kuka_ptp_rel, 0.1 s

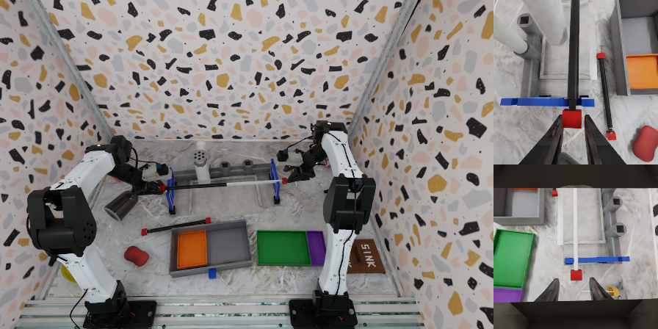R joints -3 124 118 -87 -35 -100, 413 -227 169, 0 57 -82, 99 10 7, 45. L joints 5 107 86 -64 34 88, 372 237 143, 11 -56 -82, -99 -11 -7, 28. Camera -128 -58 873, 64 -2 -77, -1 -100 1

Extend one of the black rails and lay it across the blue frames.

R: GRIP(45.8)
L: PTP_REL {A1 0.00, A2 -0.42, A3 -0.57, A4 0.16, A5 0.00, A6 0.00}
L: GRIP(27.4)
